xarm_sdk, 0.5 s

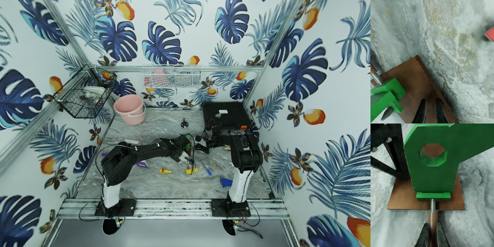R 355 -140 24, 7 82 -57, 100 -10 -1, 11. L 304 -38 24, 29 -21 -94, -76 54 -35, 12. Camera -56 -61 808, 63 0 -78, 0 -100 0
right.set_servo_cartesian([355.3, -139.5, 23.8, -178.6, -55.3, 83.4])
right.set_gripper_position(103)
left.set_servo_cartesian([304.1, -38.2, 24.1, -159.3, -0.1, -125.6])
left.set_gripper_position(109)

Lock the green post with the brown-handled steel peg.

right.set_servo_cartesian([357.1, -120.6, 24.0, -179.2, -55.5, 83.9])
right.set_gripper_position(0)
left.set_servo_cartesian([302.2, -34.3, 20.2, -160.4, 0.0, -125.2])
left.set_gripper_position(107)
